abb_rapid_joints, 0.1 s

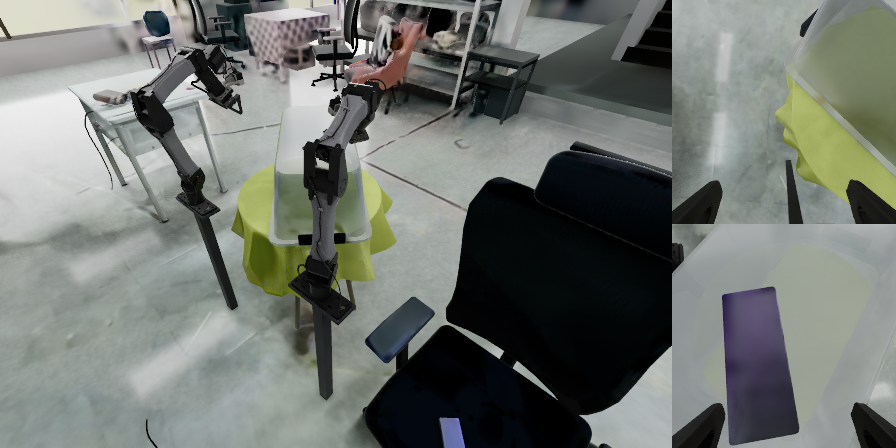R joints 18 98 117 -85 -34 -50, 314 -149 318, 15 64 -76, 97 -25 -1, 92. L joints 11 76 98 -84 7 10, 276 388 308, 49 -2 -87, -1 -100 1, 92. Camera -433 -795 820, 57 50 -65, 66 -75 0
T_ROB_R: MoveAbsJ [18.0,97.9,117.1,-84.5,-33.6,-50.2], vmax, fine, tool0;
T_ROB_R: g_MoveTo 92.0;
T_ROB_L: MoveAbsJ [11.4,75.7,98.4,-83.6,7.2,10.1], vmax, fine, tool0;
T_ROB_L: g_MoveTo 92.0;

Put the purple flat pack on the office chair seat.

T_ROB_R: MoveAbsJ [19.3,99.6,119.0,-85.7,-37.2,-53.7], vmax, fine, tool0;
